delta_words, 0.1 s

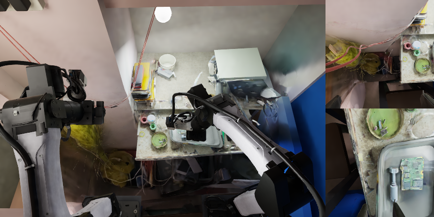R 91 697 258, -26 96 0, 9 3 100, 27. L -240 511 265, 3 88 47, 100 -2 -2, 92. Camera 784, -1 88 48, 100 2 0

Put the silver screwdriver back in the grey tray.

done
